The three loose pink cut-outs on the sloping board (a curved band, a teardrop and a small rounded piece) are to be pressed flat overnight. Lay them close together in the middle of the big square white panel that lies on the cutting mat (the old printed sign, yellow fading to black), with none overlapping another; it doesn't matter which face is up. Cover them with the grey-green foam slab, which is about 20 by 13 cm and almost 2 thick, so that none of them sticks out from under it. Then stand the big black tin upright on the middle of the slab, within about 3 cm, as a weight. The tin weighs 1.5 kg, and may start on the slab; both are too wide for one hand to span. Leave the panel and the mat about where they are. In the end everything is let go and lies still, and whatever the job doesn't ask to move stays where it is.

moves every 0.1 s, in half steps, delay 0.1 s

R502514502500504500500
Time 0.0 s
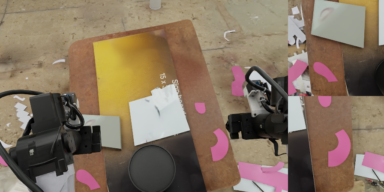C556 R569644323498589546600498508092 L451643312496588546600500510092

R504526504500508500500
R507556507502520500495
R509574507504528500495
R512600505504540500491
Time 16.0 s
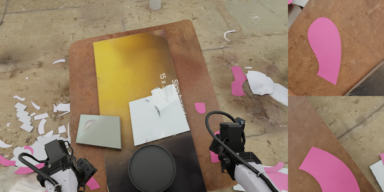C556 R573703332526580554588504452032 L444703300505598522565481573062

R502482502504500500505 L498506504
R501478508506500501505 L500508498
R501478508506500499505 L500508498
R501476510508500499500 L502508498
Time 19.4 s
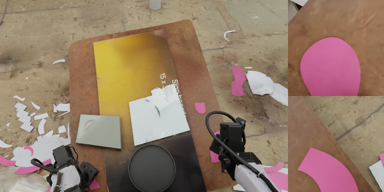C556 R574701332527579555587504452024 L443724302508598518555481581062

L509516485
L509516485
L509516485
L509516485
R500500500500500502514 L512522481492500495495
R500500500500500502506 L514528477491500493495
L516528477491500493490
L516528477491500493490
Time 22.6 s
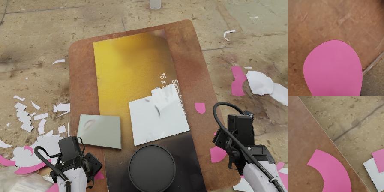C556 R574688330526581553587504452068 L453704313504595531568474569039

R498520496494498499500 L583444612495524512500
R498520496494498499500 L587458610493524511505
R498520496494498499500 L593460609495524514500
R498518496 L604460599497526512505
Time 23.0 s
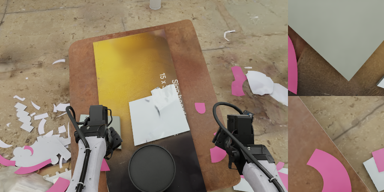C556 R574688331526581552588503452068 L470697331507597525580480556030

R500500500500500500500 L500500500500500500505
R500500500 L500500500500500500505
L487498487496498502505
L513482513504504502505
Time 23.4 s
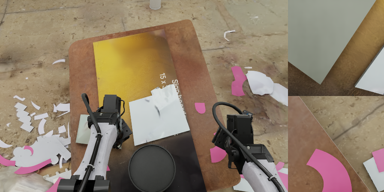C556 R574689331525581552588503452068 L475697334508597523582481554023

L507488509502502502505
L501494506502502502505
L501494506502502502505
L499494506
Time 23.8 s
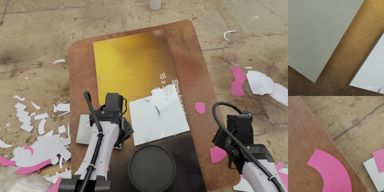C556 R574689331525581552588503452068 L475696335508597523582481553016

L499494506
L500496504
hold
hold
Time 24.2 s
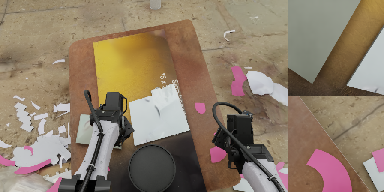C556 R574689331525581552588503452068 L476696336508597524583480553015

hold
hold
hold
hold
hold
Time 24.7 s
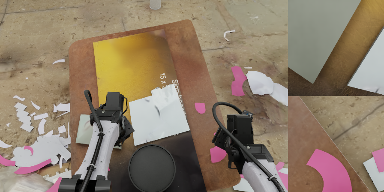C556 R574689331525581552588503452068 L475696336507597524583481552015

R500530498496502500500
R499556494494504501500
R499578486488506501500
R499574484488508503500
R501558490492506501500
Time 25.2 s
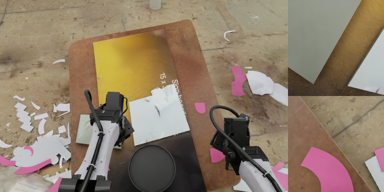C556 R574696331525583550587503451068 L475696336507597524583481552015

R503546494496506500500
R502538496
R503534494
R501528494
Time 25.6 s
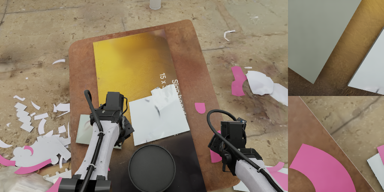C556 R574704331526583549586503449068 L475696336507597524583481552015

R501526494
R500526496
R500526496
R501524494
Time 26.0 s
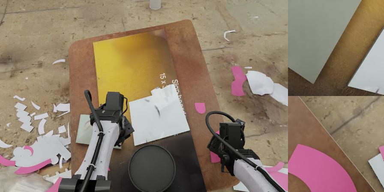C556 R575707331526583549586503449068 L475696336507597524583481552015

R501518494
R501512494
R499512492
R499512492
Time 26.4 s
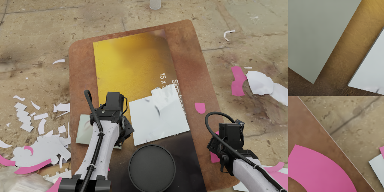C556 R575708332526583549586503449068 L475696336507597524583481552015

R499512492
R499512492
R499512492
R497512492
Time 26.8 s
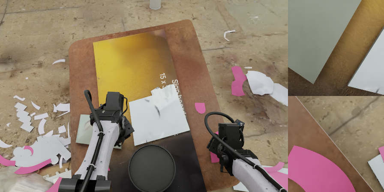C556 R575708332527583549585503448068 L475696336507597524583481552015

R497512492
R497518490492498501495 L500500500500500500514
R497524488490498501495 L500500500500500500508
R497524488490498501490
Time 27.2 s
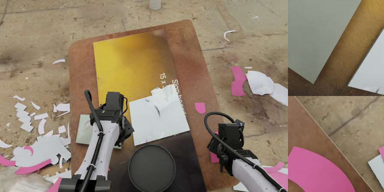C556 R575708332528582549585503448066 L475696336507597524583481552024

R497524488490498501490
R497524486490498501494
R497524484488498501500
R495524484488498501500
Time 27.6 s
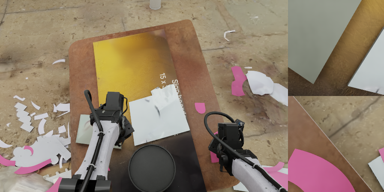C556 R575707332528582550585503448055 L475696336507597524583481552023

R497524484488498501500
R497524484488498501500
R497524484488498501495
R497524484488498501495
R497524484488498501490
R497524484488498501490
